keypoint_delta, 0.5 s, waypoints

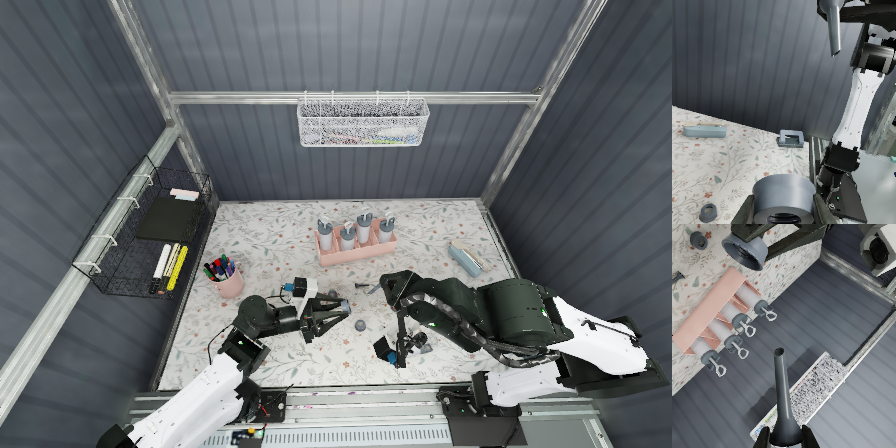R 99 497 272, -47 54 70, -70 -71 7, 19. L 10 619 274, 98 -8 17, 15 -22 -96, 31. Camera 900, 0 77 64, 100 0 0

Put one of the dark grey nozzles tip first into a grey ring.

R498493496492470518513488514 L515473500477430501484416481
